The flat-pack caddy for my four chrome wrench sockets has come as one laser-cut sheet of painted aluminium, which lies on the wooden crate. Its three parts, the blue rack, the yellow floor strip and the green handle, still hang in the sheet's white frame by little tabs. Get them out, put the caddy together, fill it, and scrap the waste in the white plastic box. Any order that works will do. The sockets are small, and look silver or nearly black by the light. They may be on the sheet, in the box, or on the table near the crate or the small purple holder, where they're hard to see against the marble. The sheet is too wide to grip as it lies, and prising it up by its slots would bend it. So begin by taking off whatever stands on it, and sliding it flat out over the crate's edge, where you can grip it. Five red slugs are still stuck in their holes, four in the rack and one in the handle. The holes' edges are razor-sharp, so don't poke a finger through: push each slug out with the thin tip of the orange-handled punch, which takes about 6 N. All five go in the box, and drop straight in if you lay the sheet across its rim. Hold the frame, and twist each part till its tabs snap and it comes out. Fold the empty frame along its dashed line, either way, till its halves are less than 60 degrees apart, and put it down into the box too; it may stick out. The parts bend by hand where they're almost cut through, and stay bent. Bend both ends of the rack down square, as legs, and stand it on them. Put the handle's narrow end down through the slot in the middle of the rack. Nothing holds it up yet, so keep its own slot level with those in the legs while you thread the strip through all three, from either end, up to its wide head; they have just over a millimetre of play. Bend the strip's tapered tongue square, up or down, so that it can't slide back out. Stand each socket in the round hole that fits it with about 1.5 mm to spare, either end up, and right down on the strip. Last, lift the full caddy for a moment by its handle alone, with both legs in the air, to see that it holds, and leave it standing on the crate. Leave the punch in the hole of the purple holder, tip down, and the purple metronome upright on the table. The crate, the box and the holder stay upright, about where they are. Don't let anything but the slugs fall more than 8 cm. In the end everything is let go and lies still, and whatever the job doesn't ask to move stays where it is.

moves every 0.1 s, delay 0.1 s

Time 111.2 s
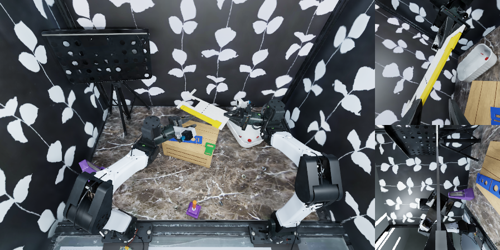C551 R540642376401500516499600499004 L509645369586500551527584454034

R500505499
R500502499
hold
hold
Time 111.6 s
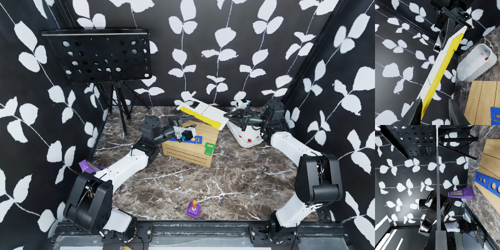C551 R540644375401501516500600495004 L509645369586500551527584454034

hold
hold
hold
hold
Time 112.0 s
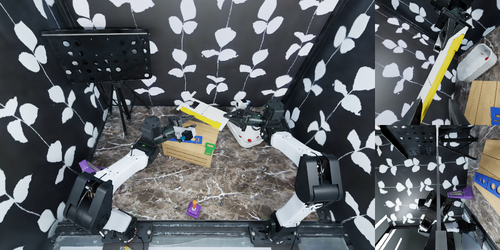C551 R540644375401501516500600496004 L509645369586500551527584454034

L504501502508500505500
L507501504517499510500
L510501506525499515506
L512504508528498517506
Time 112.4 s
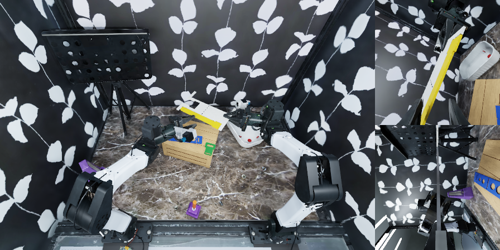C551 R540644375401501516500600496004 L509644369586500551524588459034

L513507511529497518506
L514509513530497518500
L518507516522497513496
L521505519514498508495
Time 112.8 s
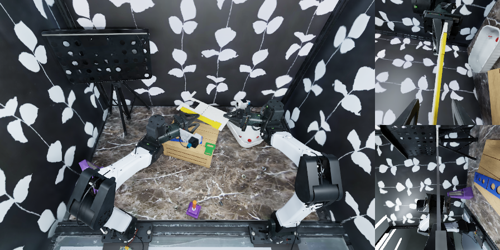C551 R540644375401501516500600496004 L513644370586500551509599486041

L516503515507498504489
L509504511504498502492
L502506507502498501483
L501506506500498501487
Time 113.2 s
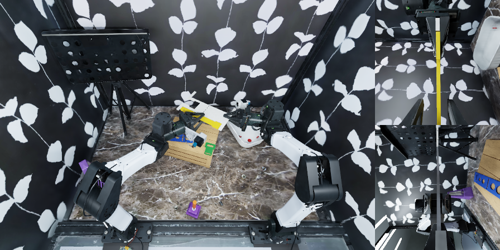C551 R540644375401501516500600496004 L518643374586499551502600498027

L502507505500499500477
L502507505499499500483
L502504504
L500503503
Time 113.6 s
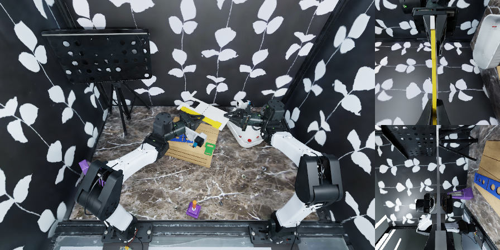C551 R541644376401501517500600497004 L518644374586499551502600498004

L500503502493499505500
L500503502485499509500
L499503502477499515497
R498500499 L497504500472499519497
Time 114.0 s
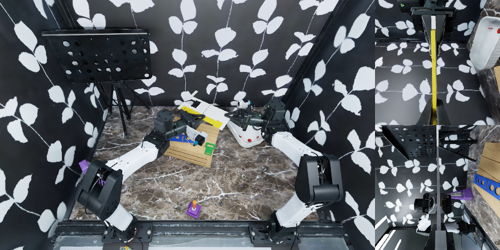C551 R542644376402501518500600497004 L519644375586506550497600492004

R496500498 L495505498469499521497
R496501498 L494506498468499521497
R496502497 L494507497468498521497
R496503496500497500497 L493509495467499521497
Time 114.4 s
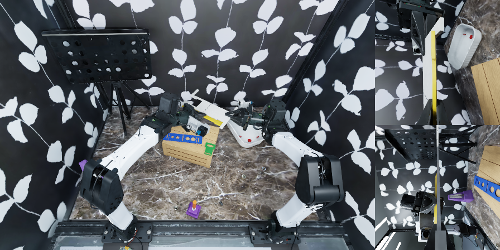C551 R542643377402501520500600497004 L520643376583533544480593468004

R496502495500496500497 L493510493467499521497
R496503494500495500497 L493511491467499522497
R495502493500495500497 L493511490476499515497
R495502492500494500497 L492512488484499509497
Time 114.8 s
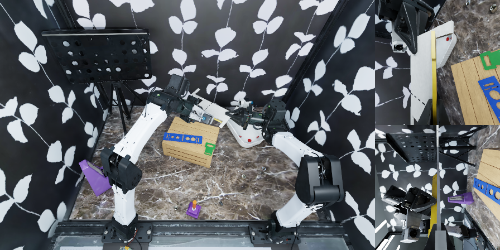C551 R543643378403501523500600497004 L520642377572564528461570441004

R494502490500493500497 L490524487490499505498
R496502492500494500497 L490534489493499503498
R499502495500496500497 L485537487495499502497
R503502501 L481526484
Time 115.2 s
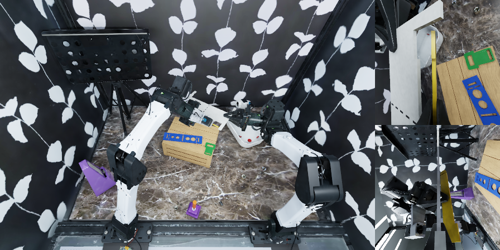C551 R540643375401501515500600496004 L518653375566573521456559432004

R505502507500504500497 L486500489504500496497
R505501509501505500497 L490485493505501494497
R503501508501504500496 L496483497504501495497
R503501508500504500497 L497489494501502496497
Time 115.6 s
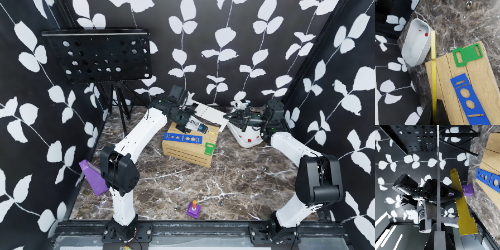C551 R540643373401501513500600497004 L514658373565573522457560432004

R503502507500504500496 L497492491499502497497
R502502506499503500497 L496493491499502498498
R502502505 L497494491499502498497
R501502503 L498495491
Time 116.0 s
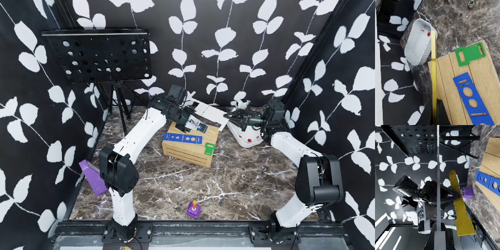C551 R540643374401500515500600498004 L514657373566572523457561433004

R500502502 L499498493
L500501496
L500503498
L499503499
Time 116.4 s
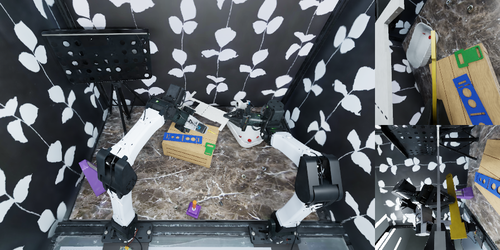C551 R540644375401501516500600497004 L514655371568570522457562434004

L500503500
L500502501
L500502501
hold
hold
hold
L500502501
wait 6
L500519511503495499497
L500537521505491498497
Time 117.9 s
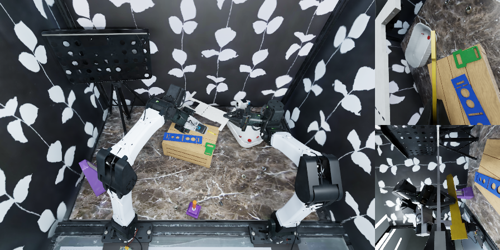C551 R540644375401501516500600496004 L514656371567571521457561434004

L499546535509486497497
L500535549514484495497
L503520561519483493497
L504517567520482492497
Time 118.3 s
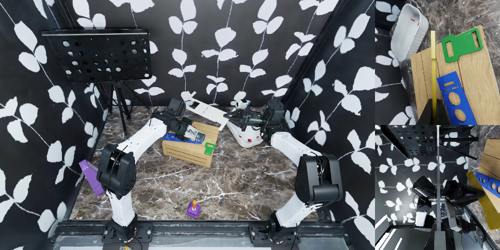C551 R540644375401501516500600496004 L512675374564573525461559429004

L506524557516486494497
L506529545511489496497
L505521531508493497497
R500496496503498500496 L504518520506495497497
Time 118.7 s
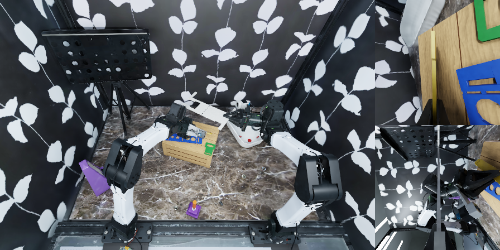C551 R541645377402501518500600494004 L513684390563564544473571435004

R500493494504498501496 L501515512503497498497
R499493493504497501496 L500513508
R499493493505497501496 L499511506499497500514
R499494493504497500496 L498513504498497501512
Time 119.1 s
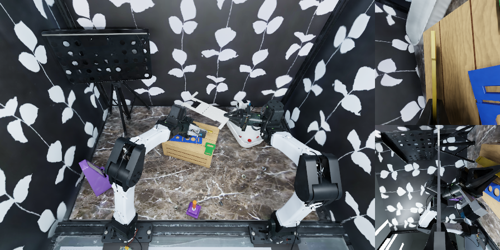C551 R541645378402501520500600493004 L514685393564560549476575439005

R499495493504497500496 L498515503497497502510
R499496493503497500497 L497516502496498502500
R499496493503497500496 L497516501496498502500
R498496493503497500496 L498515500496498502500
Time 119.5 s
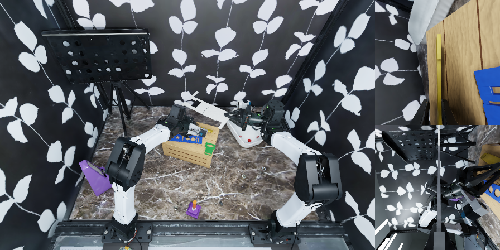C551 R542645378402501520500600494004 L515685394564559550477576439015

R498496493503497500496 L497513499496499502500
R497496493503497500496 L498509499497499502500
R497496493503497500496 L497502494
R497496493502497500496 L495498489
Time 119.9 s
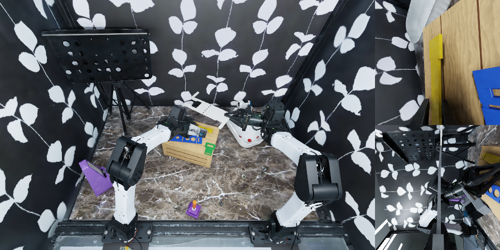C551 R542645378402501520500600495004 L514687394563560550478575438015

R497496493502497500496 L492490481
R498496493501497500496 L490483473
R498496494 L487465467501497495500
R499498498 L488447466506494489500
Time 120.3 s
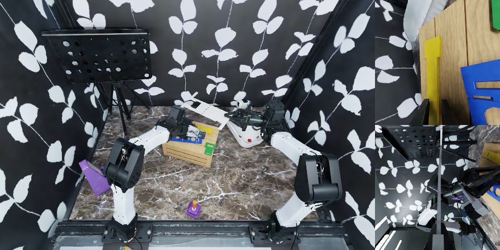C551 R541644377402501518500600496004 L513687392562561549477574437015

R500501503 L489433468513490481508
R503506511496505500496 L492421475520487474508
R506511519494509500496 L494411481525485470510
R506514523492511500496 L496401484529484467506
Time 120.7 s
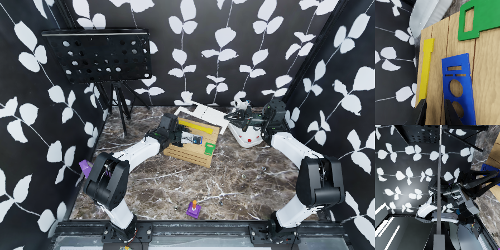C551 R539640370400499506499600503004 L505682379561558554490574433022

R505513523492511500496 L496394485531483465509
R504513522492510500496 L493392483532483464506
R504513519493509500496 L501402498529485468500
R504510515494507500496 L509412513526488472500
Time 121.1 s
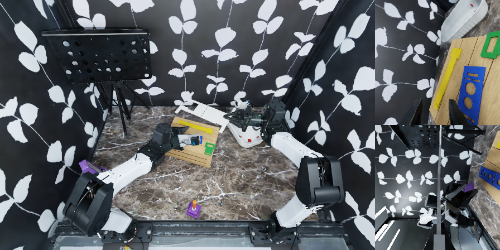C551 R539641371400499509500600502004 L503667373561533572518583447033

R502505508497505500496 L508428515521491479500
R501501503 L505440510517495485500
L501441501516497488500
R499500498 L502442498515499489500
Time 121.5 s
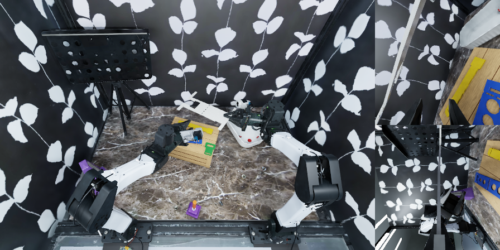C551 R541644376401500517500600497004 L505660377556517581535584458033

R499500497 L502445497514500490500
R499500497 L503447496514501490500
R499500497 L502451496513501491500
R499500497 L500462495510500493500
